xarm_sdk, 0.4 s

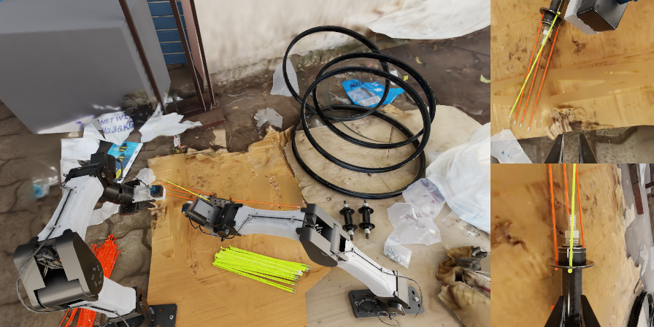R 333 139 61, 76 12 -64, 64 -27 72, 15. L 306 343 145, 23 -42 -88, -97 0 -25, 16. Camera -125 37 838, 64 -1 -77, -6 -100 -3
right.set_servo_cartesian([332.6, 139.1, 60.6, 131.7, -16.6, 84.8])
right.set_gripper_position(138)
left.set_servo_cartesian([306.1, 342.9, 145.2, -163.8, -24.1, -96.9])
left.set_gripper_position(139)

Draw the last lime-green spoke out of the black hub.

right.set_servo_cartesian([346.5, 151.3, 51.1, 132.6, -16.8, 85.5])
right.set_gripper_position(145)
left.set_servo_cartesian([306.1, 342.9, 145.3, -163.7, -24.1, -96.9])
left.set_gripper_position(142)
